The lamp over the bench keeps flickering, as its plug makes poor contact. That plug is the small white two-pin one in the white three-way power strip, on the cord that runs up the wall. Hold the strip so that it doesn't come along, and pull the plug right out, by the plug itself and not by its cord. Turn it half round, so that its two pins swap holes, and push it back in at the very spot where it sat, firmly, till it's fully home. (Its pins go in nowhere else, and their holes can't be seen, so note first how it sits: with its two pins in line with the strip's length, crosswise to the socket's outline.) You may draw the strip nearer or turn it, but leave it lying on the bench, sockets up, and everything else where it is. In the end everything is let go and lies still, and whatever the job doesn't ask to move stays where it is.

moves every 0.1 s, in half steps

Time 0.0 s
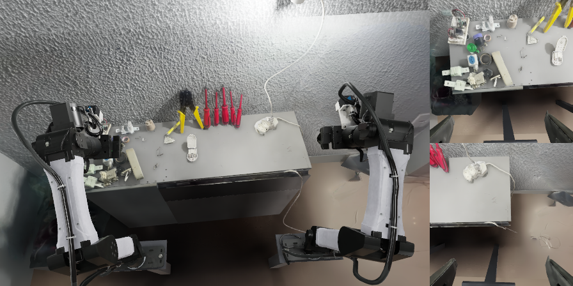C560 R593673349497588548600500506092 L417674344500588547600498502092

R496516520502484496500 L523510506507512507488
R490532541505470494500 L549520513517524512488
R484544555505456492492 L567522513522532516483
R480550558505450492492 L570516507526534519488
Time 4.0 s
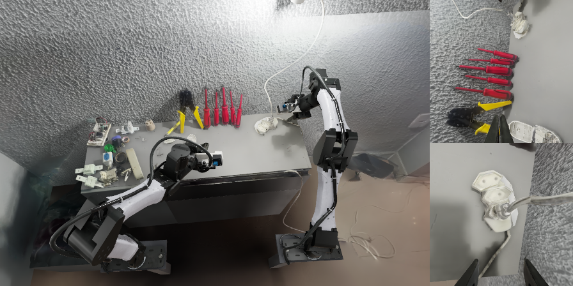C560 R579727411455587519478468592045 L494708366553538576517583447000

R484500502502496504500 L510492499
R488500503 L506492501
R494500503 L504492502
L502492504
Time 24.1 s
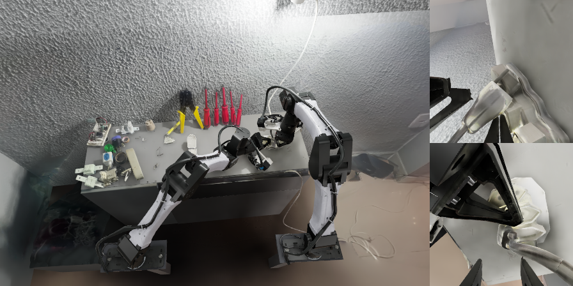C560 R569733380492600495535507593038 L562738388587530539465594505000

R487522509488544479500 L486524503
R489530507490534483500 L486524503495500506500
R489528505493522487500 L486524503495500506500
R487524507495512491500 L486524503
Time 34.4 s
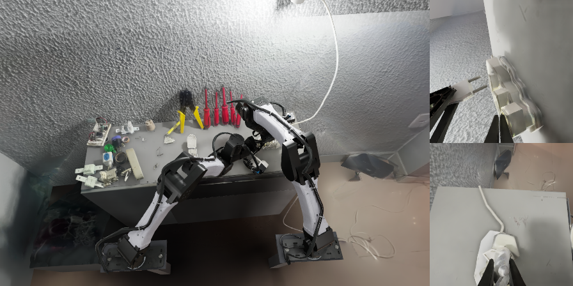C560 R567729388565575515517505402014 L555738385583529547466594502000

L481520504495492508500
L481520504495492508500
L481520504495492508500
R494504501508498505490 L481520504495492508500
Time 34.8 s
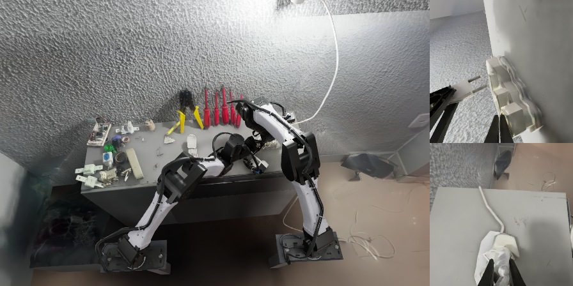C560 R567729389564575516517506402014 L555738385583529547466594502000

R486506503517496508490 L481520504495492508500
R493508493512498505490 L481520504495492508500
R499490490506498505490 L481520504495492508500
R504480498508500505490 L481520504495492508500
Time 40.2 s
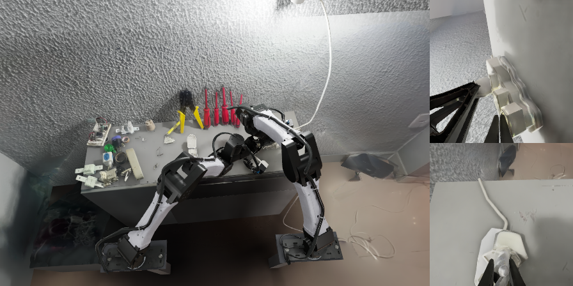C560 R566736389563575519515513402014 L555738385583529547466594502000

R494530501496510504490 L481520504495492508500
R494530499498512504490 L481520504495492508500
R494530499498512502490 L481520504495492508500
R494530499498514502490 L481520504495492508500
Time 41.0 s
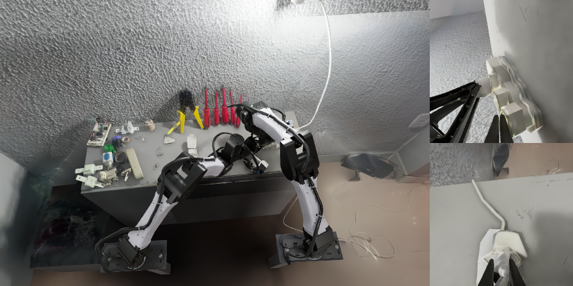C560 R566736389563576515506514401014 L555738385583529547466594502000

R494528501496504502490 L481520504495492508500
R492528501 L481520504495492508500
R494524499 L481520504495492508500
R494522497 L481520504495492508500
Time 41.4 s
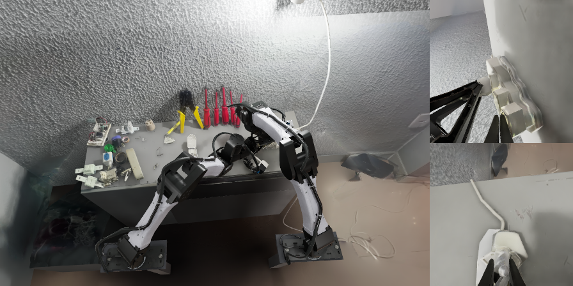C560 R567737389563576513505513401014 L555738386583529547466594502000

R496522498 L481520504495492508500
R496522498 L481520504495492508500
R496522498 L481520504495492508500
R496522498 L481520504495492508500
R496522498 L481520504495492508500
R496522498 L481520504495492508500
R496522498 L481520504495492508500
R496522498 L481520504495492508500
R498510498 L481520504495492508500
R500498500 L481520504495492508500
R498498502498502500533 L481520504495492508500
R496496502500502500533 L481520504495492508500
R498494504502502500522 L481520504495492508500
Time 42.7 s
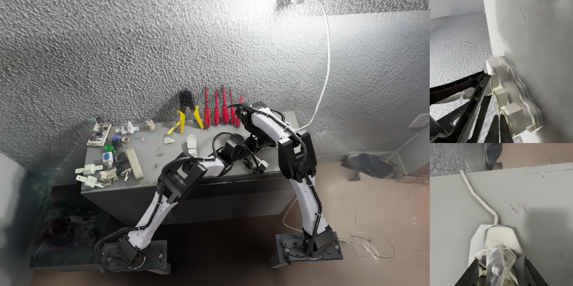C560 R565740388561579509503508400045 L555738386583529547466594502000

R505476513509500495500 L481520504495492508500
R505466513509496493500 L481522504495492508500
R505456511509492493500 L481526504495492508500
R495434510509484493500 L481520504495492508500
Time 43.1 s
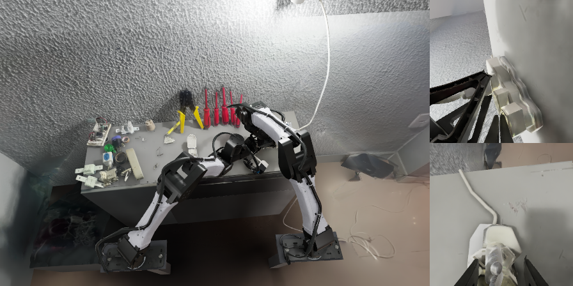C560 R565740387560579508503508400045 L555738386583529547466594502000

R487412507509478493500 L481514504495492508500
R475392505511470493500 L481508504495492508500
R465374508515466495500 L483502504495492508500
R461368510517466496500 L485492505495492506500
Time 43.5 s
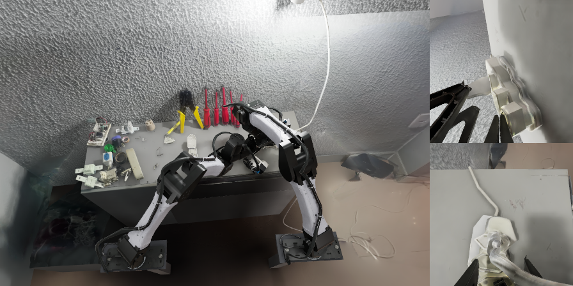C560 R561733386559580513514505401045 L554738385583530547465594501000

R463370510517466496500 L488482503495494506500
R468376503517466496500 L490470503498494504500
R470376495515466494500 L494456503500494502500
R477372486515468494500 L495444506502494500500
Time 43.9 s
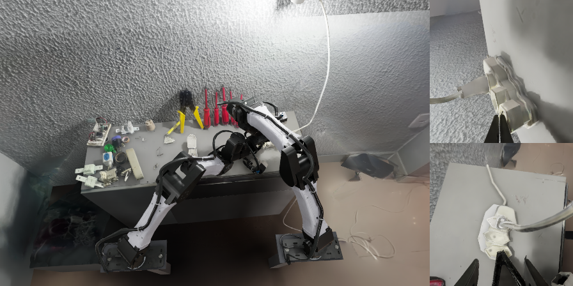C560 R554722384555581521528505404045 L553739385581535547462592498000

R480374480517468494500 L495432508502494498500
R491396489519476496500 L495426510505494494500
R503420494515484494500 L497420512507494493500
R512446497511490491500 L499416512509496491500
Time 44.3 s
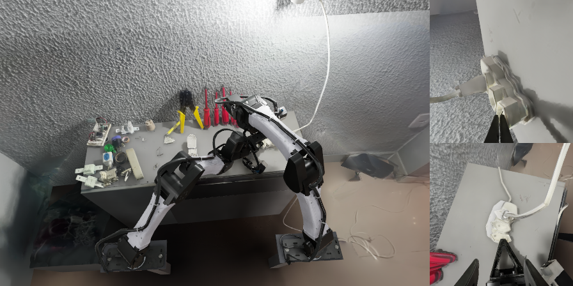C560 R551713382551581529537510408045 L553739385580538546459591495000

R514462499509492489500 L501416512511496491500
R514462499509494489500 L503416510511496491500
R514460499511494489500 L503416510511496489500
R512460503513496491500 L503416512511496489500
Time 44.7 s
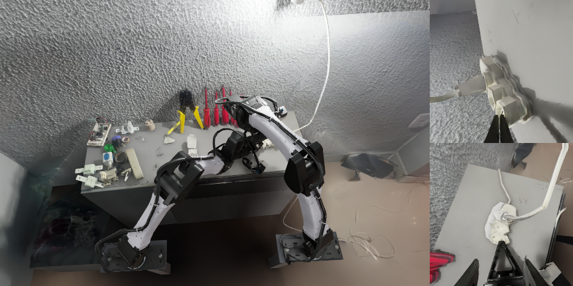C560 R551712382552581529538509408045 L552739384579539546459591494000

R510466503511496493500 L503416514511496489500
R506480503507498495500 L503416514511496489500
R504496500 L503418512511496489500
R500504500 L507422511511498487500
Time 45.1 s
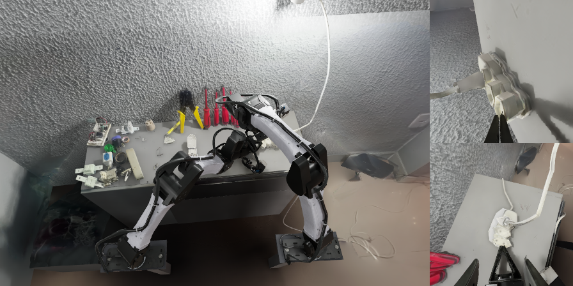C560 R552707382553577534540512409045 L551739385578541548457590493000

R500506500 L509424507511500487500
R498504500 L510436505509502489500
R498504500 L508458503507502493500
R498504502 L506482501
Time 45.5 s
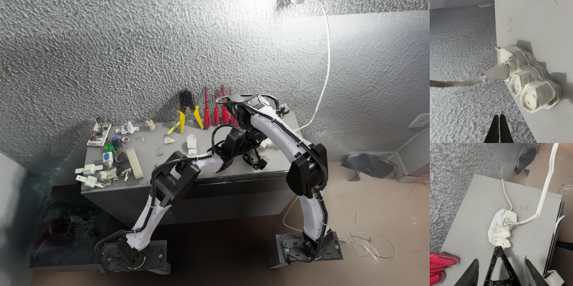C560 R553707382554577534541512409045 L552730386579535550461592496000

R498504502 L506494501
R498504502 L504496500
L504496500
L504496500
L504498500
L504498500
L504498500
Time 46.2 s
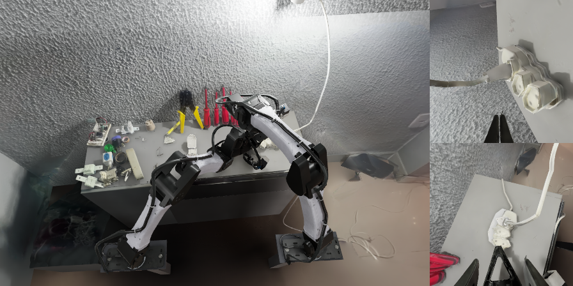C560 R553707382554577534541512409045 L552729386579534550462592497000

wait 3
L500504500
L500504500
L500506500
L500506500
L500506500
L500506500
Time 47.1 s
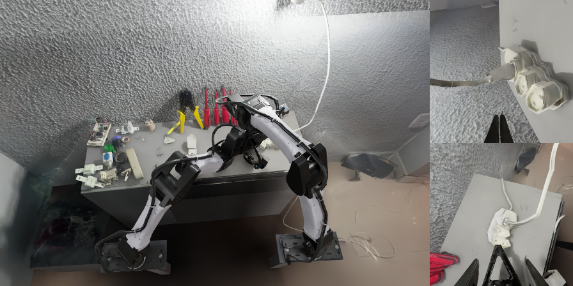C560 R553708382554577534540511409045 L553728386580534550462593497000

L500506500
L500504500
L500506500
L500506500
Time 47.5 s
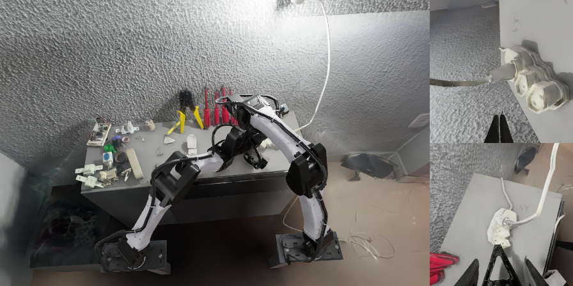C560 R552708382554577533540511409045 L553728386580534550462593497000

L500506500
L500506500
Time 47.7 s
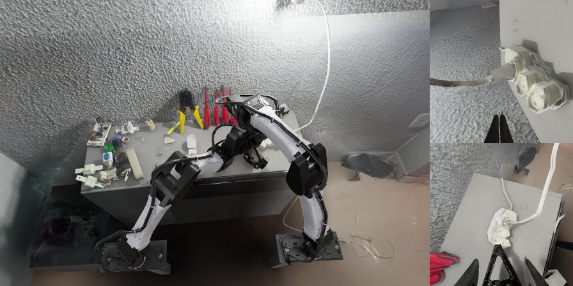C560 R552708382554577533540511409045 L553728386580534550463593497000

done
